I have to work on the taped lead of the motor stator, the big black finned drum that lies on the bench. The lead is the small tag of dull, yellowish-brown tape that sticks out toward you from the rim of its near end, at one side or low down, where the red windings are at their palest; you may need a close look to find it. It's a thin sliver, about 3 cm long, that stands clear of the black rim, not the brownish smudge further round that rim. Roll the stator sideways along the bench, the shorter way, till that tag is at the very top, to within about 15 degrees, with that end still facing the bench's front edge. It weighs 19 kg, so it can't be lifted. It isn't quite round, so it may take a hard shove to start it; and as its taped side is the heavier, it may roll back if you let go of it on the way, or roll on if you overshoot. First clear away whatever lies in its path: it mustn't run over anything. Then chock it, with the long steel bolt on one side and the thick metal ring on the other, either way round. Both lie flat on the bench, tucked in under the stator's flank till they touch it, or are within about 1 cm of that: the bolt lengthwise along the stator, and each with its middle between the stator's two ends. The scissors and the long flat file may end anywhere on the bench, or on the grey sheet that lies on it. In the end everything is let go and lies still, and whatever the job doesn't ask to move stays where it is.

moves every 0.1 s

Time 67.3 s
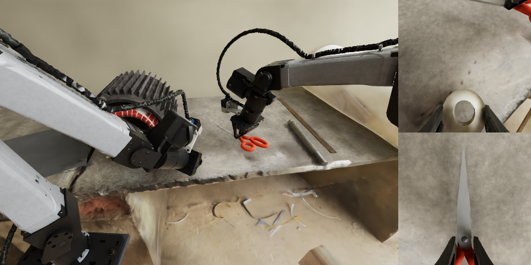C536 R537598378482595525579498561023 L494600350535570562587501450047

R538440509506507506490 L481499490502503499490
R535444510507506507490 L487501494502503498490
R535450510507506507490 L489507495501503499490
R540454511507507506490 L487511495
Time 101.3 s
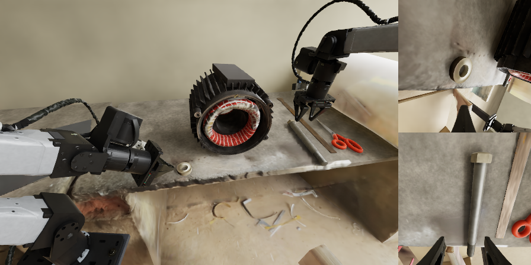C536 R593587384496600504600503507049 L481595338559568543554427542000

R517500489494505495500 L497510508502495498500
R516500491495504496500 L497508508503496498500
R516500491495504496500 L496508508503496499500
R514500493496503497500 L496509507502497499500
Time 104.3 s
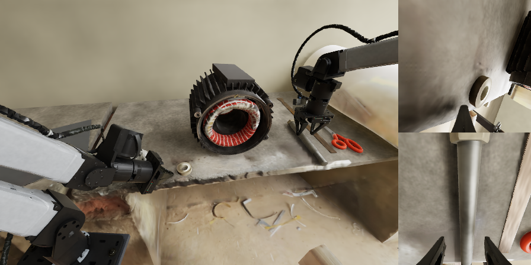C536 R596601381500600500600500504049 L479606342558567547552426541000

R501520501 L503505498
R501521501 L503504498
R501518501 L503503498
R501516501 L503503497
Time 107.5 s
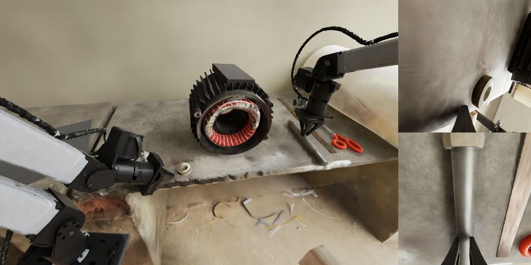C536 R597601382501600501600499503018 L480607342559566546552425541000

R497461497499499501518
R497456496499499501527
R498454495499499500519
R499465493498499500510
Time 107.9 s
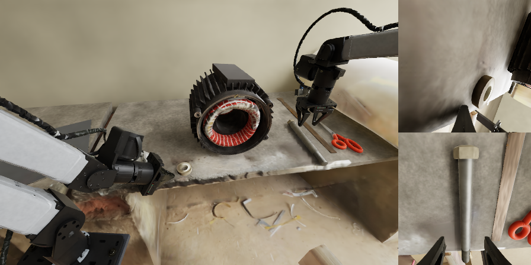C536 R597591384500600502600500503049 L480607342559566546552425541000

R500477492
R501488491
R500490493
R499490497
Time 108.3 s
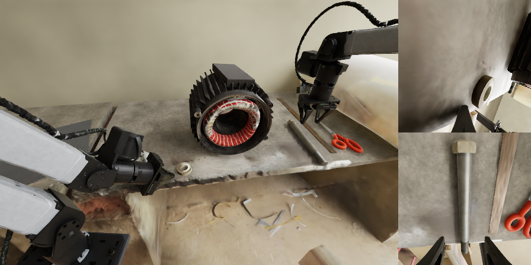C536 R597588382501600499600499503049 L480607342559566546552425541000

R498490498
R498492499
R498495499
R498496499
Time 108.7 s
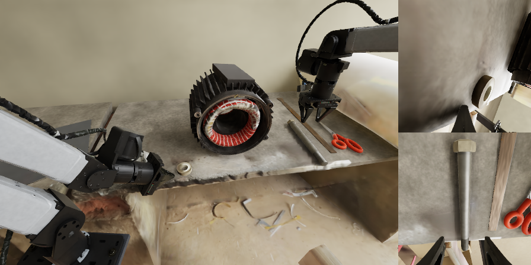C536 R597587382501600499600499503049 L480607342559566546552425541000

R498497500
R499498500
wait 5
R499514500
R498527499
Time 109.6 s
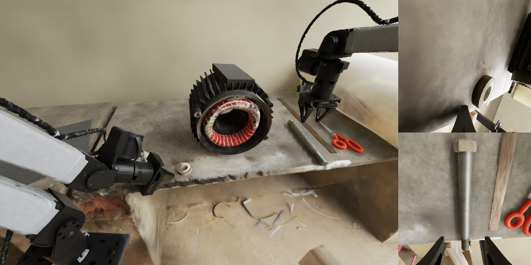C536 R597589381501600498600499503049 L480607342559566546552425541000

R498534499
R497530503503500501500
R497523508505501502500
R497520508505501502500
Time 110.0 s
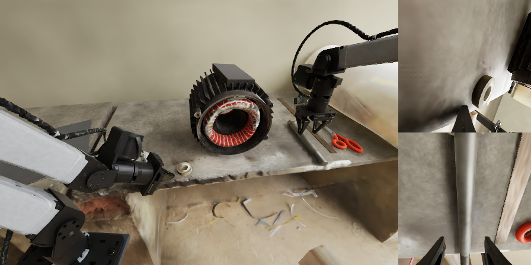C536 R597599380502600496600498504049 L480607342559566546552425541000

R498516507504501502500
R498513506504501501500
R499511505
R499511504
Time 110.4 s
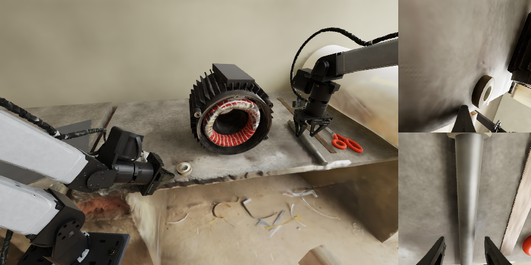C536 R597602381501600499600499504049 L480607342559566546552425541000

R500511503
R500512502
R501514501
R501512501
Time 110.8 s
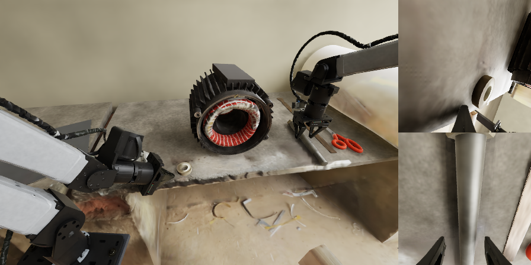C536 R597604381500600500600500504049 L480607342559566546552425541000

R501510501
R501509500
R501508500
R501508499
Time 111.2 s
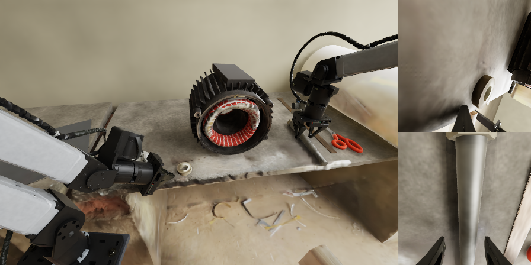C536 R596605381500600500600500504049 L480607342559566546552425541000

R501508499499501499460
R501508498499501499460
R501507498498501499469
R499507498498500501480
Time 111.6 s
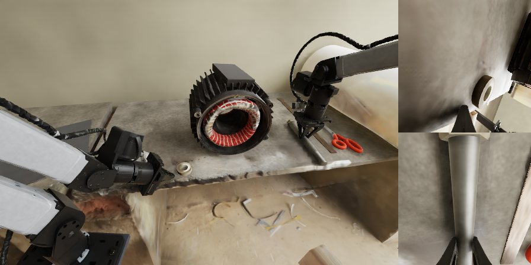C536 R597605381501600501600499503020 L480607342559566546552425541000

R499506498498500501480
R499506498498500500480
R499506498
R499506498
R499506499
R499506499
R499506499
R499506499
R499506498
R499506499
R499506499
R499506499
R499506499
R499506499
R499506499
R499506499499500500514
R499506499499500500513
R499506498499500500512
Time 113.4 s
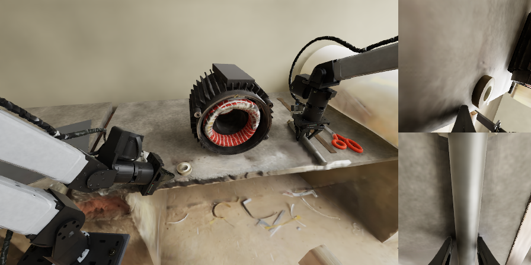C536 R596607381501600500600499503032 L480607342559566546552425541000

R500497500
R501495500
R501495500
R501495500
R501496500
R501495500
R501496500
R501496500
R501496500
R501495500
R501495499
R501496500
R501496500
R501496501
R500496501
R500496501
R500496501
R500496501
R501495501501500500495
R501495501500500500495
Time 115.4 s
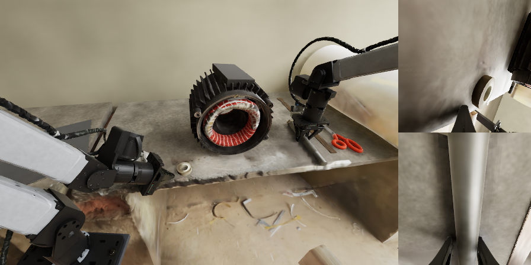C536 R596608381501600499600499503030 L480607342559566546552425541000

R501495501500500500469
R502495501500500500472
R500495501500500501480
R501495501500500501480
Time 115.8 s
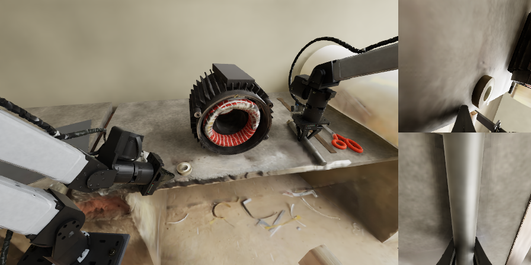C536 R597608381501600499600499503021 L480607342559566546552425541000

R500495501500500501480
R500495501
R501495501
R500495501
R500495501
R500496501
R500496502
R500497504
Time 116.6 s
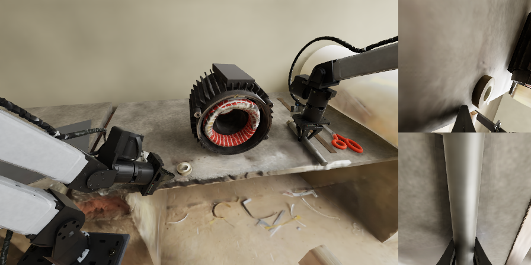C536 R596607380501600498600499504021 L480607342559566546552425541000

R500497504
R500498504
R500498504
R500499503
R500499503
R500499503
R500499503
R500499503
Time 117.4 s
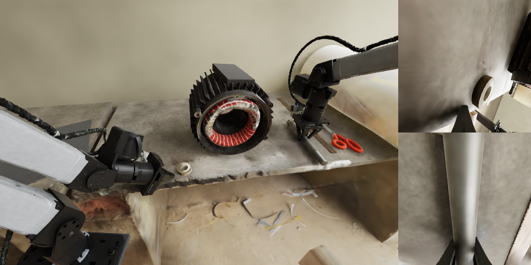C536 R596607380501600498600500504021 L480607342559566546552425541000

R500499502
R500499502
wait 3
R498484500500500504490 L502500502
R497469500500500508490 L503500503
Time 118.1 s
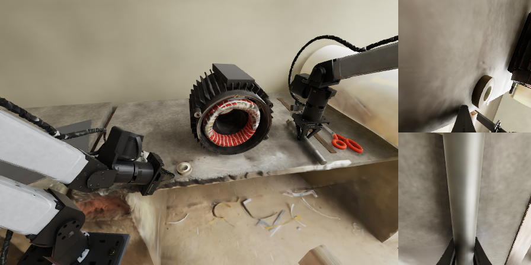C536 R596606381500600499600501504021 L480607342559566546552425541000

R496457500500499510490 L505500505
R487457500500499517490 L508498508
R478460498499498522490 L510498510502500499500
R466467497499497527490 L511497511
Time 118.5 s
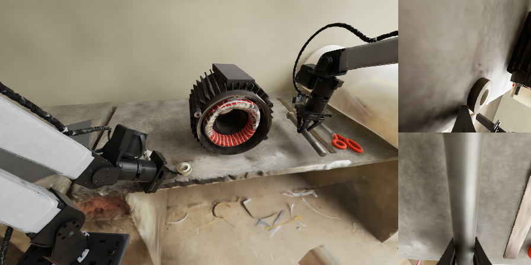C536 R594599383487599498599513503021 L482607343560566545552425541000

R457473498498497530490 L510498511502499498500
R451476500499497532490 L510499512
R448477503500497534490 L511500512
R446479505500497536490 L512500513501498499500
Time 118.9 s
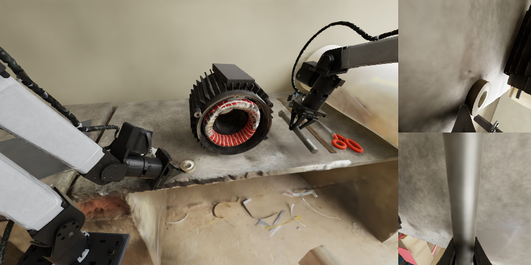C536 R584596383464593495593536503021 L485607346561565545551424540000

R444481507500497537490 L511500512
R443484506499497537490 L511500513502498499500
R442487505497497538490 L511500513
R444498502496497534490 L511500514
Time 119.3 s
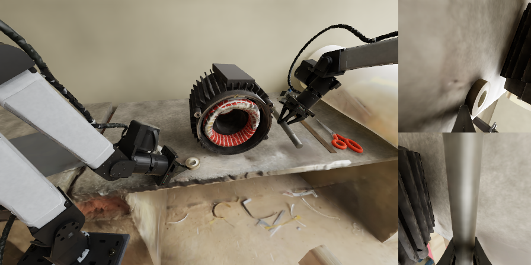C536 R573593387442581497581558505021 L489607350562564546550423540000

R444507498496496530490 L511500514
R446517494496496523490 L511500514502498499500
R447522492497496519490 L511501513
R456521493498497516490 L511501513
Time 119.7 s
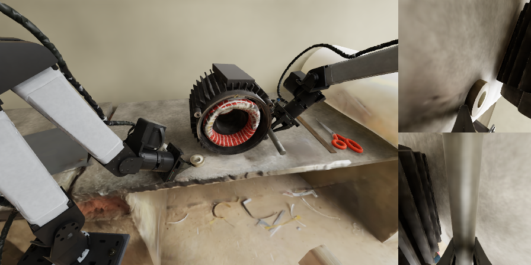C536 R562601386433574495574567503021 L493607353562563546550422539000

R466517495499497515490 L512501513502499499500
R476506498499498514490 L512501513
R481496500500498514490 L512501513
R484494498499497513490 L512501513
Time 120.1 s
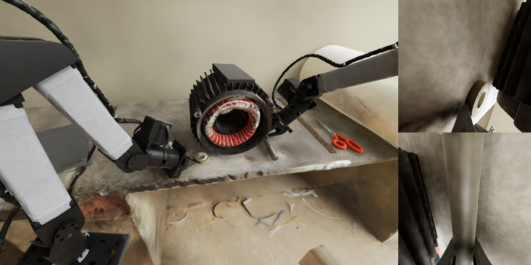C536 R558605386432573496573568503021 L496607357563562547549421538000

R485495495498497512490 L512501513501498499500
R485495494498497512514 L512501513
R485494494498496512509 L512501513
R494488495498496511508 L512501512501499499500
